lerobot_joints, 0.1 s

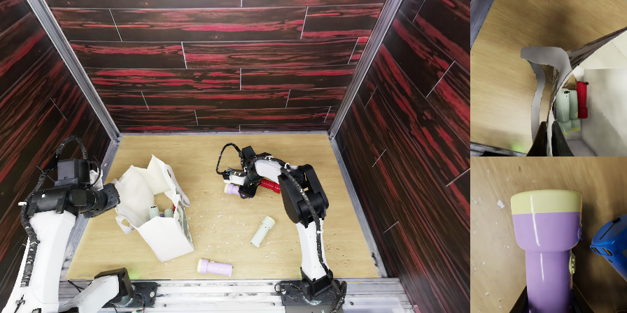R joints 23 123 86 -45 -12 -46, 375 -100 20, 4 24 -97, 94 -33 -5, 36. L joints 9 59 65 -68 7 -17, 233 324 234, 48 -3 -88, 36 -90 23, 4. Camera -119 -59 886, 63 0 -78, -1 -100 -1
{"right_j1.pos": 23.3, "right_j2.pos": 122.6, "right_j3.pos": 85.6, "right_j4.pos": -45.1, "right_j5.pos": -11.7, "right_j6.pos": -45.6, "right_grip.pos": 40, "left_j1.pos": 9.2, "left_j2.pos": 59.0, "left_j3.pos": 65.3, "left_j4.pos": -67.9, "left_j5.pos": 7.3, "left_j6.pos": -16.7, "left_grip.pos": 4}

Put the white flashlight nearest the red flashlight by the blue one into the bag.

{"right_j1.pos": 25.0, "right_j2.pos": 115.4, "right_j3.pos": 93.9, "right_j4.pos": -60.7, "right_j5.pos": -14.4, "right_j6.pos": -38.3, "right_grip.pos": 0, "left_j1.pos": 9.2, "left_j2.pos": 59.0, "left_j3.pos": 65.3, "left_j4.pos": -67.9, "left_j5.pos": 7.3, "left_j6.pos": -16.7, "left_grip.pos": 0}
